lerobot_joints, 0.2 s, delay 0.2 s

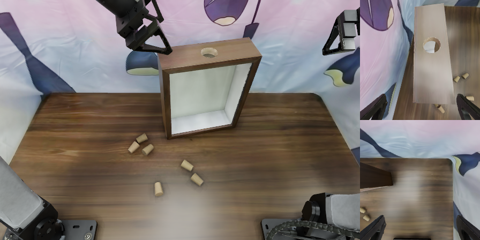R joints -12 77 99 -85 -6 -11, 273 -331 313, 46 1 -89, 1 -100 0, 93. L joints -28 98 114 -73 26 45, 316 36 320, 22 -62 -76, -97 -20 -11, 93. Camera -81 5 559, 60 -1 -80, -1 -100 1
{"right_j1.pos": -11.9, "right_j2.pos": 77.0, "right_j3.pos": 99.3, "right_j4.pos": -85.0, "right_j5.pos": -6.0, "right_j6.pos": -11.3, "right_grip.pos": 100, "left_j1.pos": -28.2, "left_j2.pos": 98.2, "left_j3.pos": 114.2, "left_j4.pos": -73.2, "left_j5.pos": 26.0, "left_j6.pos": 44.5, "left_grip.pos": 100}

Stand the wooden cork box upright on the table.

{"right_j1.pos": -11.9, "right_j2.pos": 77.0, "right_j3.pos": 99.3, "right_j4.pos": -85.0, "right_j5.pos": -6.0, "right_j6.pos": -11.3, "right_grip.pos": 100, "left_j1.pos": -28.1, "left_j2.pos": 98.9, "left_j3.pos": 114.9, "left_j4.pos": -76.6, "left_j5.pos": 26.2, "left_j6.pos": 44.7, "left_grip.pos": 100}
